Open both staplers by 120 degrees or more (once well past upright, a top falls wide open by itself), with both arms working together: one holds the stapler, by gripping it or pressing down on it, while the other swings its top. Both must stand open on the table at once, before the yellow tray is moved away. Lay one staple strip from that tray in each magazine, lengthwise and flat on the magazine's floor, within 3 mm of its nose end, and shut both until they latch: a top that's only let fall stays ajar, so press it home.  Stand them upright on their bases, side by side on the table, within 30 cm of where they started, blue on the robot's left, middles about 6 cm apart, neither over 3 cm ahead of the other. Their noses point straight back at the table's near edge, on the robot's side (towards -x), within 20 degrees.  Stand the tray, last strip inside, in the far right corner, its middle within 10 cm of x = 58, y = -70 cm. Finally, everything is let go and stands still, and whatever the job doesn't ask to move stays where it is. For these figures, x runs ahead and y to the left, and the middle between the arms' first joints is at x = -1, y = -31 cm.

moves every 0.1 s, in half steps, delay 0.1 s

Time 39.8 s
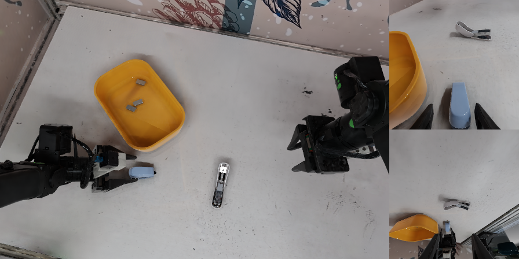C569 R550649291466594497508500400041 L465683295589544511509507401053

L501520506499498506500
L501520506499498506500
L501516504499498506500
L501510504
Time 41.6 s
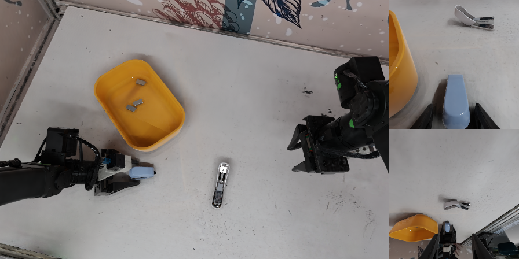C569 R551649291466594497508500400041 L465689294586550510510503400053

L499502496
L499502496
L499502496
L499502496
L499502496
L499502496
L499502496
L499502496
L499502496
L499502496
L499502496
L499502496496500501460
L499502496496500501460
L498502498498500500466
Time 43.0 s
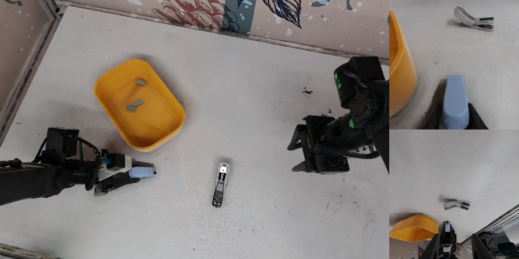C569 R551649291466594497508500400041 L465689293586549509510502400031

L498504500500500502474
L498502500500500502474
L500502500500500502474
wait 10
L498486500
L498470500
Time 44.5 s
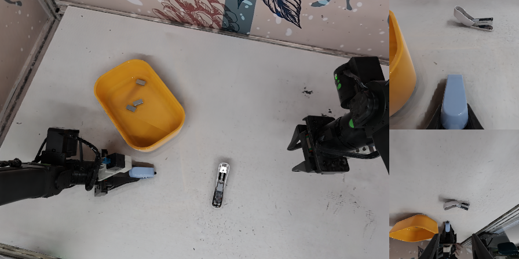C569 R551649291466594497508499400041 L465689293587549509509501400027

L502444500
L509420502
L537408508509502494490
L566406510512504491490
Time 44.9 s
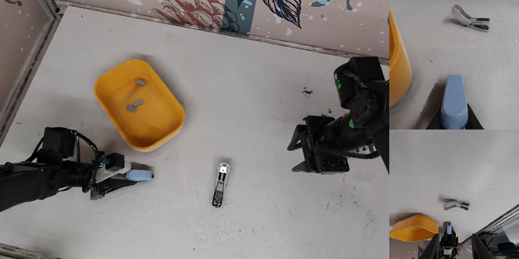C569 R551649291466594497508499400041 L465685290584554507511496401027

L576418510512504489490
R473500498500500502500 L581420513512500489490
R448498497499500506500 L583416522515498486490
R425496496500500508500 L590410527519498485490
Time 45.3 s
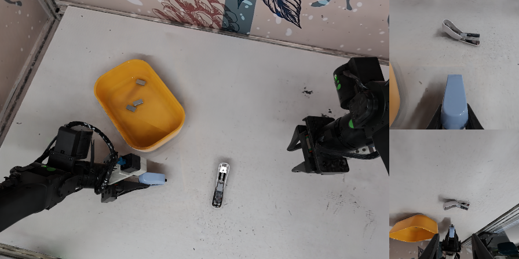C569 R550649291466594496508499400041 L474680287583556503508493401027

R438496499500500508500 L571416533521496483490
R436496500500502510500 L573412533520496481490
R434496500500504510500 L578408530520496481490
R422494499501506512500 L596396526522500481490
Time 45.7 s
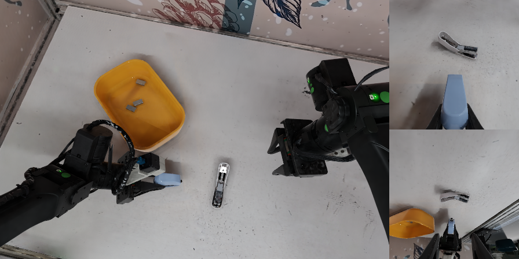C569 R540649289464593495510498401041 L483677286582558503510491401027

R436494500500504510500 L580402527524500478490
R433492501500504510500 L578400530524498478490
R435494502500506510500 L581400525522498479490
R429494504501504512500 L589394523523500476490
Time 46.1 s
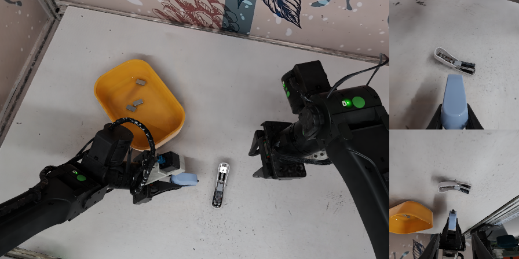C569 R530649288461592495510498400041 L493672285581559503510492401027

R435494504501504512500 L582400518521502477490
R442496505500504510495 L554418523519500477490
R450496507500504510495 L536432525518500478490
R452498507500504508500 L530438522518502480490
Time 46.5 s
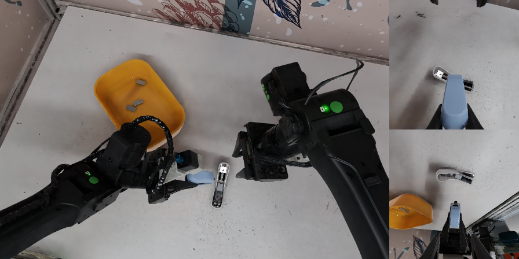C569 R522648287458591495509499400038 L501667285581558505510494401027

R455498508500502508500 L529438520518504478490
R461498509502502508500 L529436520518504478490
R466498512502502508500 L531436520518504478490
R468500513502502508500 L529438518518506480490
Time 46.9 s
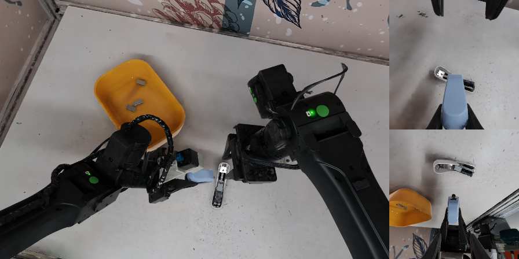C569 R517648287457590495509499400037 L501666286582558506511495401027

R468500511502502508500 L523448513516506482490
R465500510499502506500 L517462504511506485490
R470500511499502506500 L510476500508504490490
R476500512 L506482499505502493490
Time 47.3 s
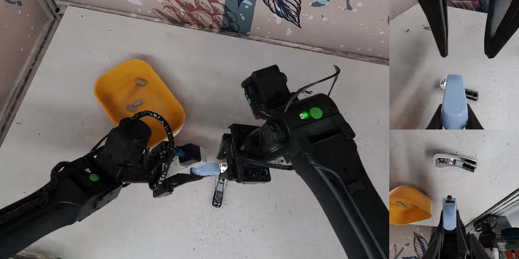C569 R514647286456589496508499400037 L504661288585552508510499401027

R481500515 L502490500
R483502516 L500494498
R483502516
R485504514 L498502498
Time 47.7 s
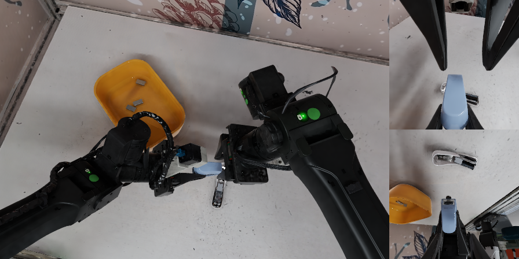C569 R513646287454589497507500400037 L505659289587549509509502400027

R490508508 L496506499
R495510503 L496506499
R498504502 L496508499
L496508499
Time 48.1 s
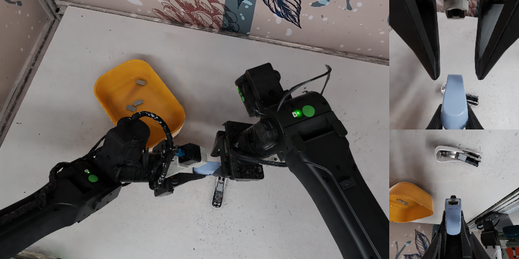C569 R511648288453588496507499400037 L505658288587549509509502400027

L496506499
L498506498
L498506498
L498506498
L498506498
L498504498
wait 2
